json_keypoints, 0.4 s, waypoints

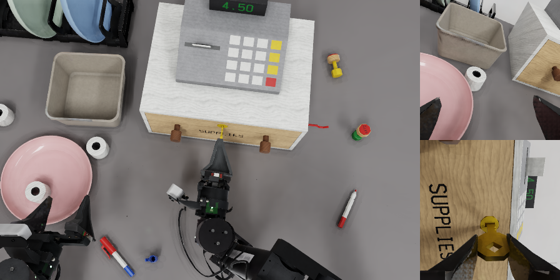R 374 -17 118, 100 -6 3, -4 -1 100, 28. L 242 270 127, 93 -13 -35, 2 -92 40, 86. Camera 160 5 907, 28 0 -96, 6 -100 2
{"right": {"points": [254.7, -9.6, 113.8, 375.2, -16.7, 94.0, 373.5, -17.0, 141.9]}, "left": {"points": [130.4, 286.0, 169.0, 242.7, 221.7, 147.6, 240.5, 318.8, 105.7]}}

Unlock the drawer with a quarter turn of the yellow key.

{"right": {"points": [258.3, -10.0, 112.9, 378.3, -17.2, 106.7, 377.7, -17.1, 126.7]}, "left": {"points": [130.4, 286.1, 169.2, 242.7, 221.7, 147.8, 240.5, 318.8, 105.9]}}
